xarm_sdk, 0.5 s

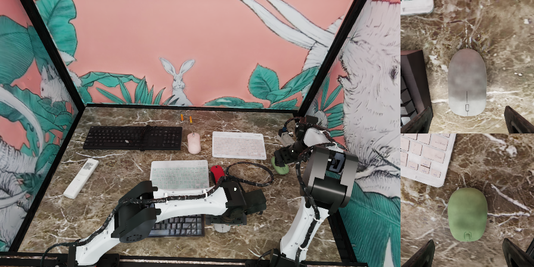R 400 -403 63, 19 7 -98, 31 -95 0, 81. L 163 -136 58, 21 1 -98, 2 -100 0, 87. Camera -126 -44 869, 63 0 -77, 3 -100 2
right.set_servo_cartesian([400.4, -403.1, 63.3, -179.7, -11.9, 17.7])
right.set_gripper_position(765)
left.set_servo_cartesian([163.3, -136.3, 57.7, -179.9, -12.3, 1.2])
left.set_gripper_position(812)

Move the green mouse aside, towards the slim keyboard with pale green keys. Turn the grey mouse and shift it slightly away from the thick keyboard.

right.set_servo_cartesian([408.7, -401.3, 31.1, -179.4, -12.3, 18.6])
right.set_gripper_position(771)
left.set_servo_cartesian([171.1, -134.5, 29.9, -180.0, -12.4, 1.3])
left.set_gripper_position(798)
